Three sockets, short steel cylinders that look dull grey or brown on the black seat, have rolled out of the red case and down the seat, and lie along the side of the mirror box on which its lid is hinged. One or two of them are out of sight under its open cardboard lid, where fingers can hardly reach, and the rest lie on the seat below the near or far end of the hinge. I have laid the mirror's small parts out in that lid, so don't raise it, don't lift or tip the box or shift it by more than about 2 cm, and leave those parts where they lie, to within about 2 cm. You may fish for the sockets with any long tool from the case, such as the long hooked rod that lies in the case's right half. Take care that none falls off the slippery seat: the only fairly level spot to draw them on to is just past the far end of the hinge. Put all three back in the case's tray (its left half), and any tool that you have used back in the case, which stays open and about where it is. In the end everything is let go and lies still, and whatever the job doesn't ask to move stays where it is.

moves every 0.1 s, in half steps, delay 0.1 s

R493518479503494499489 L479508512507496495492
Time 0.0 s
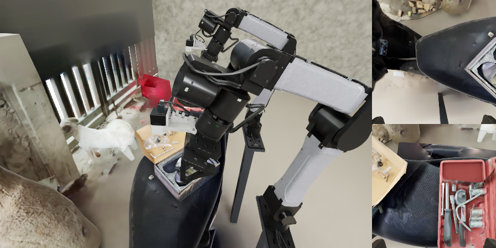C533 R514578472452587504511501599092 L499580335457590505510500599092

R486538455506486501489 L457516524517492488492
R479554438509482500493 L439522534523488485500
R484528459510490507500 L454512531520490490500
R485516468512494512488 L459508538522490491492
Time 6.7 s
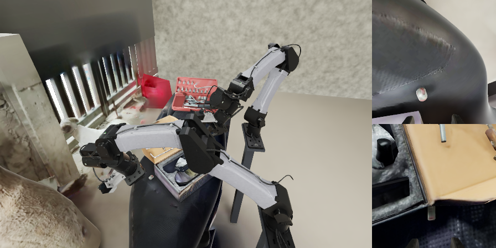C533 R516632425442581494466483593031 L456642384517586549439470574037

R480538504501504498500 L496490505521506503500
R488550507503504495500 L493492505525508503507
R491550509503504495500 L490494502529508505507
R494544508 L488496497524506505500
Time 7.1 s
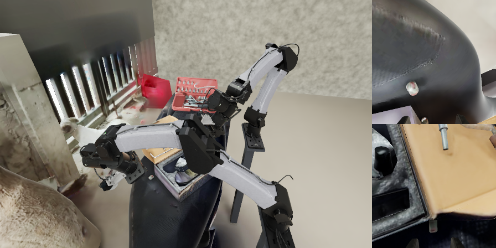C533 R513635423441580494468483593031 L457641387519580556441463572046

R496546507 L487490496528508507508
R498542508 L486486497530508508508
R499540511 L487486498528508507505
R501538512504500495500 L492488494520504505500
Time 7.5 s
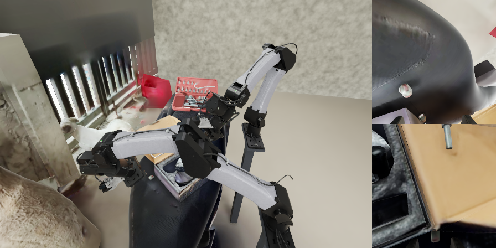C533 R512638423440580494468483593031 L456641387520573565444454569055

R501536512504500495500 L495486493511502505500
R504538511503500495500 L495488493506502505500
R504538511504500493500 L495490491505502504500
R504538511503500495500 L495490491505500504500
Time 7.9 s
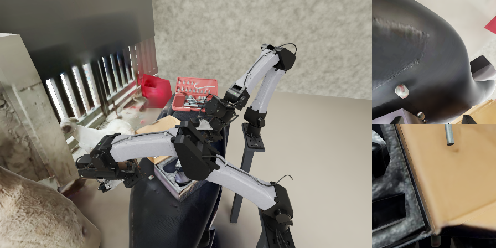C533 R512640423440580494469483593031 L455641387520570568445451567056

R505538509504500493500 L495490491
R505534509503500495500 L494490490
R505528509504500493500 L494490490
R505524509503500495500 L494492490
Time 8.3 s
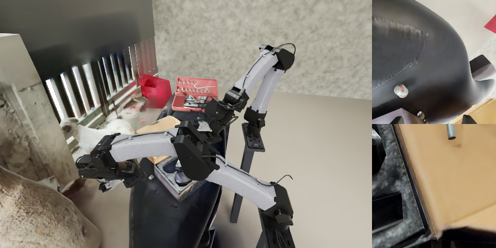C533 R511642423440580494469483593031 L455641388520570569445450567056

R505524509503500495500 L494492490
R505524509503500495500 L494492490
R505524509503500495500 L495492488
R505524509503500495500 L495492488
R505524509503500495500 L495492488
R505520507503500495500 L494492490
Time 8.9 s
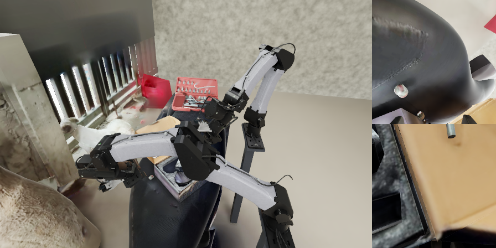C533 R511643423440580495469483594031 L455641388520570569445450567056

R506514505 L495492488
R509512504503498495500 L495492488
R509512504503498495500 L495492488
R509512504503498495500 L495492488
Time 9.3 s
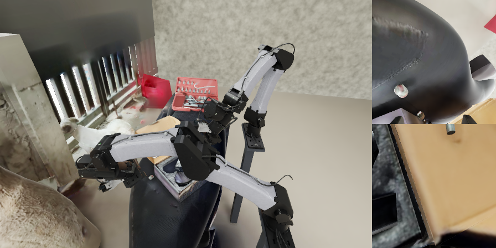C533 R511644423440580495469483594031 L455641388520570569445450567056

R508512506 L494492490
R509512504 L494492490
R509512504 L495492488
R509512504 L494492490
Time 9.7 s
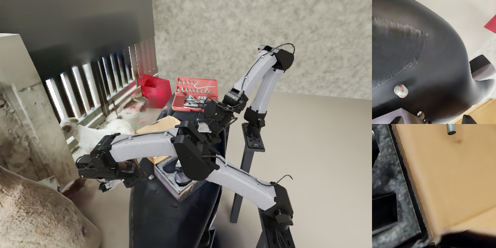C533 R511644423440580495469483593031 L455641388520570569445450567056

R509512504 L494492490
R509512504 L495490488
R509512504 L495492488
R509510504 L494492490
R509510504 L495492488
R509510504 L495492488
R509510504 L494492490
R509510504 L494492490
R509510504503500495469 L495492488
R509510504503500495469 L494492490
R507506504502500496488 L494492490
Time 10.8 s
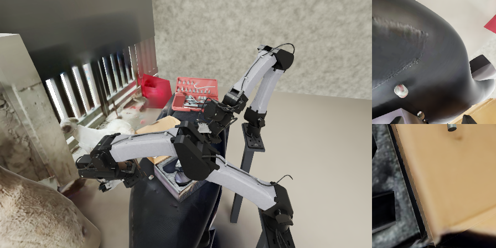C533 R511644424441580495469482593012 L455641388520570569445450567056

R507506504502500496491 L495492488
R507506504502500496491 L495492488
R507506504502500496491 L495492488
R507506504 L494492490
R507506504 L495492488
R507506504 L495492488
R507506504 L495492488
R507504504 L494492490
R507504504 L495492488
R507504504 L495492491
R507504504 L495492491
R507504504 L497492492
R505504503 L495492491
R507504504 L495492491
R505504503 L495492491
R505504503 L495492491
R505504503 L495492491
R505504503 L496492494
R505504503 L497492496
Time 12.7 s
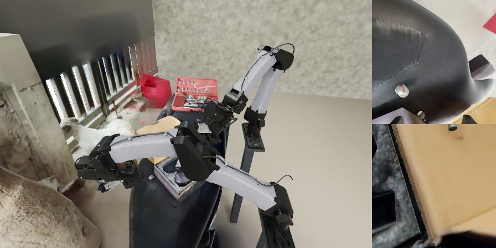C533 R511644424441580495468482593010 L455640387520569569445449566056

R505504503 L500494500
R505504503 L500494500
R504502502 L500494500
R504502502 L500494500
R504502502 L500494500
R504504502 L500494500
R504502502 L502494501
R504502502 L500494500
R504502502 L500494500
R504502502 L499492502
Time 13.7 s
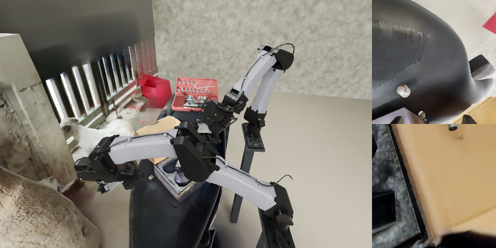C533 R511644424441580495468482593010 L455641386520569570445449566056

R504502502 L499492502
R515478505 L499492502
R524452510 L499492502
R531424518 L499492502
R523400520498504504491 L499492502
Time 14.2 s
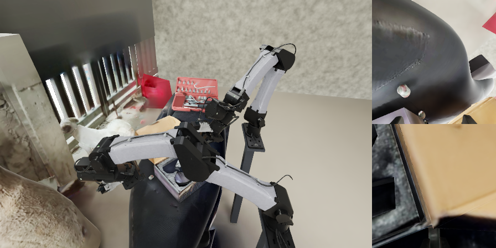C533 R513644425443582496468482593010 L455641386520569570445449566056

R501372534495510511491 L499492502
R481354548492516516491 L499492502
R471346564492522521491 L497492501
R472348566493518519491 L497492501
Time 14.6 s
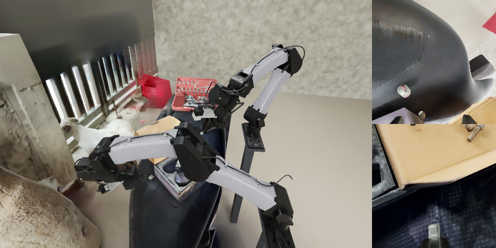C533 R517629434444583501474482595010 L455641386520569570445449566056

R469360576493516519491 L497492501
R460368585494516522491 L497492501
R454396580494512522491 L497492501
R449416568496506522491 L497492501
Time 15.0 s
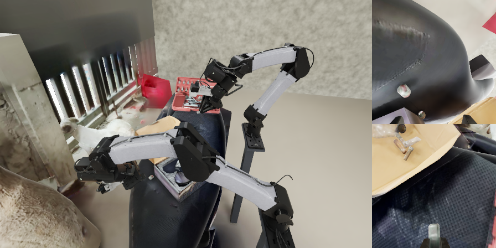C533 R515614448443582508489482598010 L455641386520569570445449566056

R443432561496502522491 L497494501
R447440536497498523491 L497492501
R438440536498498528491 L497492501
R426440546499500533491 L497492501
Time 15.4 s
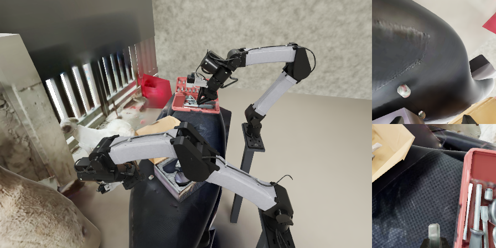C533 R512611461446583513499484599010 L455641386520569570445449566056

R414438567500504536491 L497494501
R416432552504502538491 L497492501
R410428552505500540491 L497494501
R405428558506502543491 L497494501
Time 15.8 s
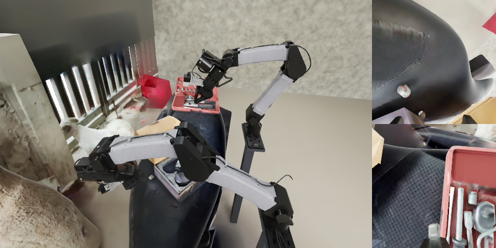C533 R509614470448584514505487599010 L455641386520569570445449566056

R400432578506506543491 L497494501
R398452572508504542491 L497494501
R398464563509502540491 L497494501
R406462545511498541491 L497494501
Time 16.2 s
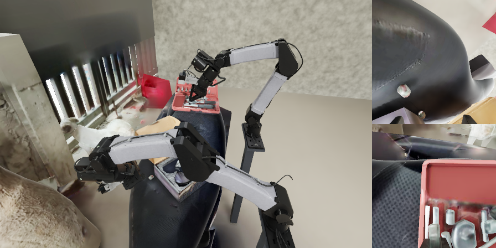C533 R503616480447583516511488599010 L455641386520569570445449566056

R419474534511496537491 L497494501
R430482524512496535491 L497494501
R436488517509494531491 L497494501
R438486517510496529491 L497494501
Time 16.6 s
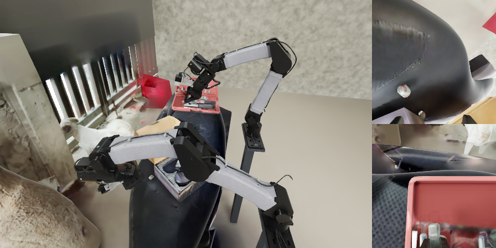C533 R498621483444581517513488599010 L455641386520569570445449566056

R441476516509496531491 L497494501
R449478513508496529491 L497494501
R454478511507496526491 L497494501
R456476512508496524491 L497494501
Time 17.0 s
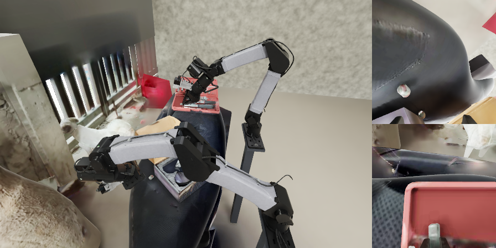C533 R495624484441579517513488598010 L455640386520569570445449566056

R462482510507496521491 L497494501
R464488509506496519491 L497496501
R469494509505496516491 L497496501
R471494508506498514491 L497496501
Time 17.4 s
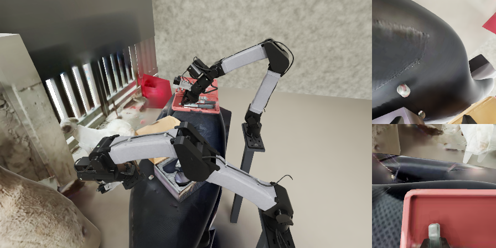C533 R494624484438576518513487598010 L455640386520569570445449566056

R474494507505498513491 L499496502
R477494506504498511492 L499496502
R479492506505498509491 L499496502
R479494506505498509491
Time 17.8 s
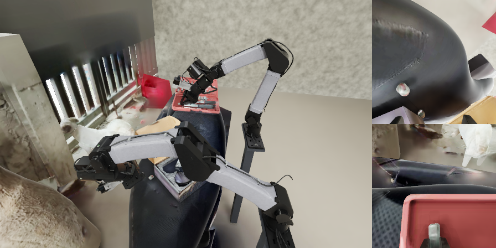C533 R493624485436575518513487598010 L455640386519569570445449566056

R479494506505498509492
R479492506505498509492
R479494506503498508492
R479492506503498508492
R481492506505498509492
R481492506505498509492
R481492506505498509492
R481494506503498508492
R481494506503498508492
R482494505503498508492
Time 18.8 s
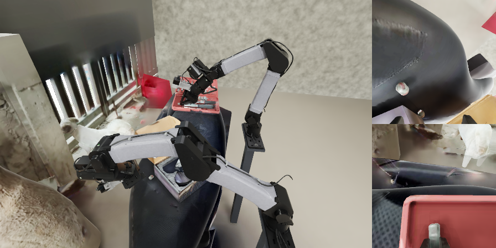C533 R492624485436574518513487598009 L455640386519569570446448566056

R485492504504498506492
R485494504504498506492
R487494505504498506492
R487492505504498506514
R487492505504498506513
R485492504504498506510
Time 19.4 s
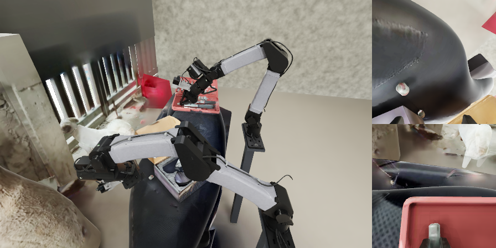C533 R492624485436574518512487598016 L455640386519569570446448566056

R485488504503498508500
R485488504503498508500
R485488504503498508500
R488464501503498508500
R491438500503498508500
R498414499503498508500
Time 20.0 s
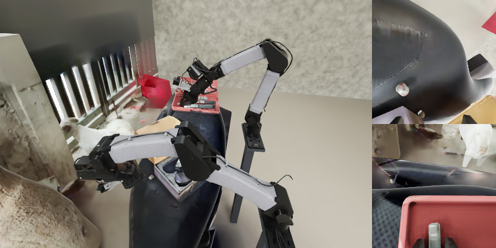C533 R492625485436575518512487598021 L455640386519569570446448566056

R502390501505498509500
R521372521508498511500
R544368542511498510500
R559384551513498506500
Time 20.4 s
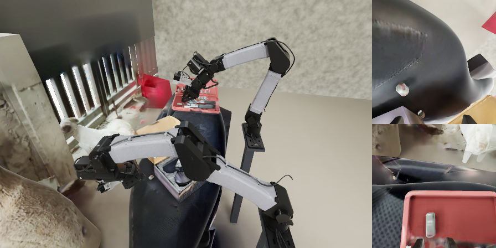C533 R495619485439577517512487598021 L455640386519569570446448566056

R563402544512494503500
R555416534511488501500
R555422534511488501500
R556420536512486503500
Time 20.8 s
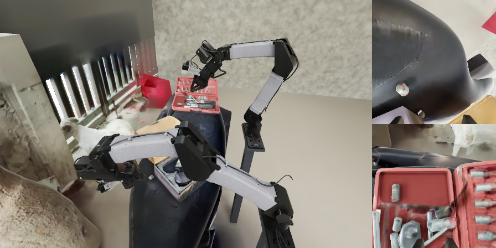C533 R507609496444580521515484598021 L455640386519569570446448566056

R554422535513486504500
R555428534515486505500
R557434534515486505500
R555440534517486506500
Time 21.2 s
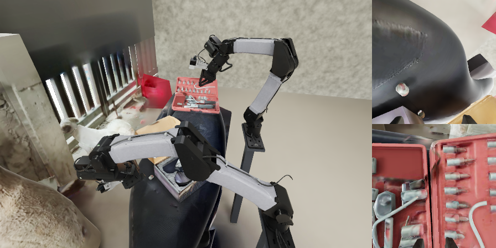C533 R519606504448583522513483598021 L455640386519569570446448566056

R555448538518486504500
R549454535520484505500
R546458534520484505500
R526458524517484506500
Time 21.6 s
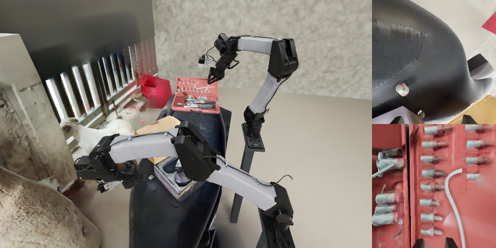C533 R531606511452584523512480597021 L455640386519569570446448566056

R516462521517484506500
R510466520515486505500
R513470524514490507500
R509472522514490507500
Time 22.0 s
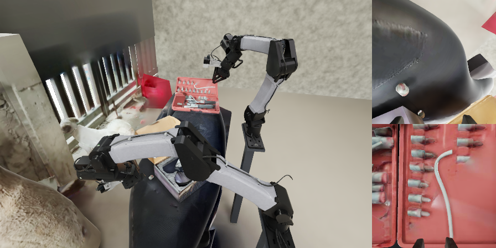C533 R537606514453585524509477597021 L455640386519569570446448566056

R505472518513490506500
R501474516512492508500
R499476515510492507500
R500476513510494507500
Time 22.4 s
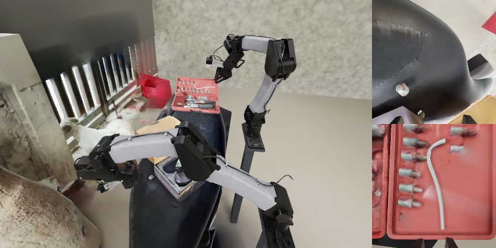C533 R540607516453585525507475597021 L455640386519569570446448566056

R500478513510494507500
R498476513510494507500
R495476511508494506500
R490478506507494508500
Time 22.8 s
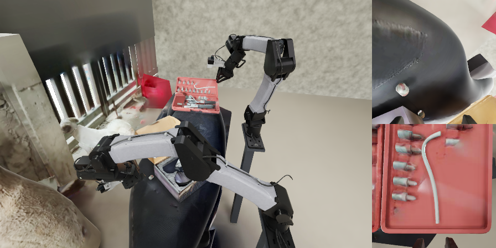C533 R542607518453585526507474596021 L455640386519569570446448566056

R488476505507494508500
R488472505507496508500
R488474505507496508500
R487474505507496508500
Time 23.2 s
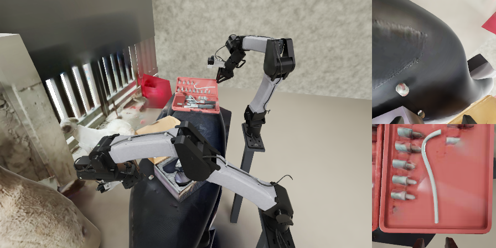C533 R542608518453585525505474596021 L455640386519569570446448566056

R487472505507496508500
R488474505507496508500
R488474505507496508500
R488474505507496508500
R487474505507498508500
R488474505507498508500
R488474505507498508500
R488474505507498508500
R488474505507498508500
R490474506507498508500
R490474506507498508500
R490474506507498508500
R490474506508498506500
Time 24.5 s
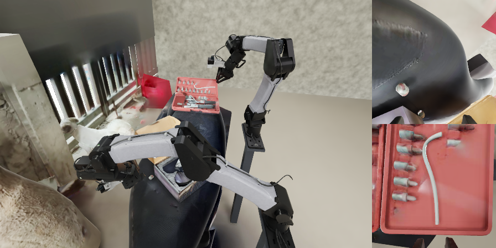C533 R542607518453584525505474596021 L455640386519569570446448566056

R490474506508498506500
R492476507508498506500
R492476507508498506500
R492474507508498506500
R492474507508498506500
R492474507508498506500
R485488508507500490500
R477500511506504474500
R475512514505506458500
R480520517505512449500
R497524521506518452500
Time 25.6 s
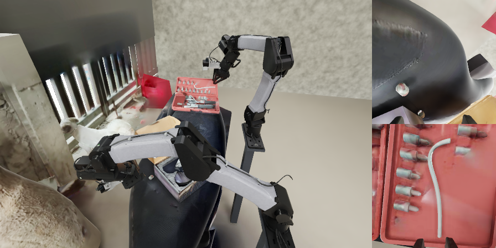C533 R537610518462589523499474597021 L455640386519569570446448566056

R505522522508518457500
R512512521510516467500
R512506521511514478500
R510502520511510487500
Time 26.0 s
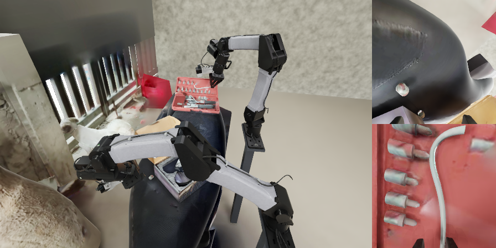C533 R535616519480595523497476597021 L455640386519569570446448566056

R506500519510508494500
R503506517507506495500
R501510516506506496500
R501514516506506496500
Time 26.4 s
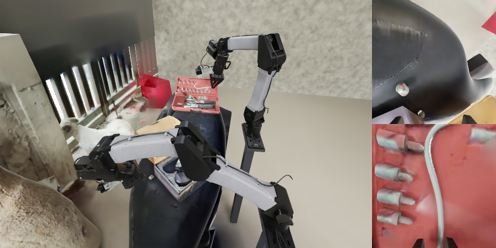C533 R537617520483596524498475597021 L455640386519569570446448566056

R500516518508506497500
R500512518508506497500
R498506517510504498500
R498504517508504497500
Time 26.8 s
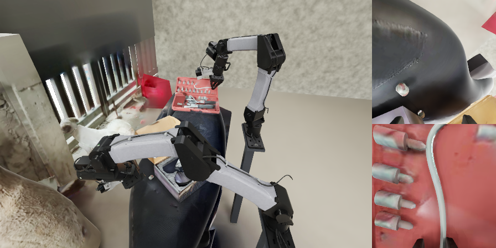C533 R537618520484596524498475597021 L455640386519569570446448566056

R499504515508504497500
R499504515508504497500
R499504515508504497500
R499504515508504497500
R500504513508504497500
R500504513508504497500
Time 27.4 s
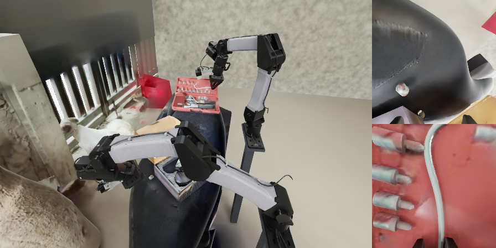C533 R536618520483596525498475597021 L455640386519569570446448566056

R503504513505506498500
R504504511505506498500
R502504510505504498500
R501504507504504497500
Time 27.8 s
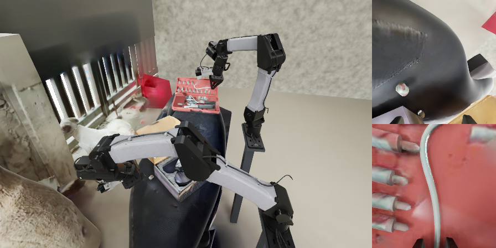C533 R536618521483595526498474596021 L455640386519569570446448566056

R501504507504504497500
R504504506504504497500
R504504506504504497500
R504504506504504497479
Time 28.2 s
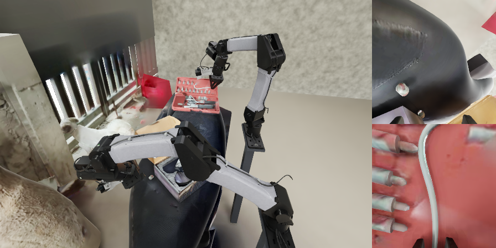C533 R536618521483595526498473596021 L455640386519569570446448566056

R502504505504504497479
R503504504502504496493
R504504502
R505504503
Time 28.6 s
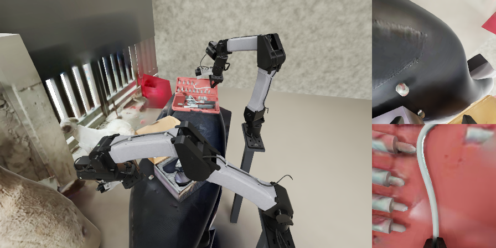C533 R536618522483595527499472596005 L455640386519569570446448566056

R505504503
R505504503
R504504502
R504504502
R506504501
R504504500
R504504500
R504506500
R504504500
R505486494
R503468488
R502442483500500500496
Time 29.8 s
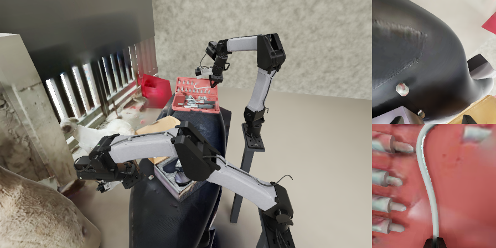C533 R536618522484595528500472596005 L455640386519569570446448566056

R496416480502498505496
R491392478504496515496
R488380470503494521496
R491406469502494519496
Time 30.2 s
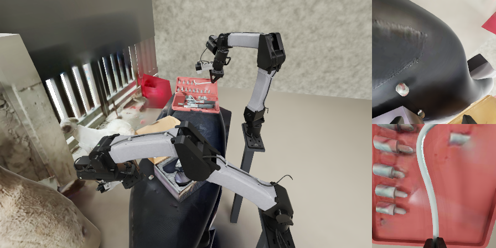C533 R536609521483595528500472596005 L455640386519569570446448566056

R494434471501496516496
R497462474499496511496
R496472480500498509496
R495470487503498508496
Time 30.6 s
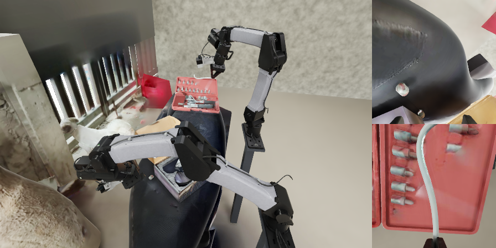C533 R536603519479594527499473596005 L455640386519569570446448566056

R494468490503498508496
R495468491503498508496
R494468490505498509496
R493468492505498509496
